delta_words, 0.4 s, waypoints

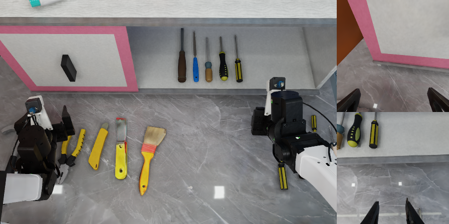R 257 782 355, 1 74 67, 100 2 -4, 38. L -347 795 364, -21 34 92, 98 8 20, 96. Camera 879, -1 91 42, 100 1 0

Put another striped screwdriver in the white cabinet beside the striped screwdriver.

R right 49 down 27 near 127 tipnear 6 ccw 1 tipright 1 open 5 L right 0
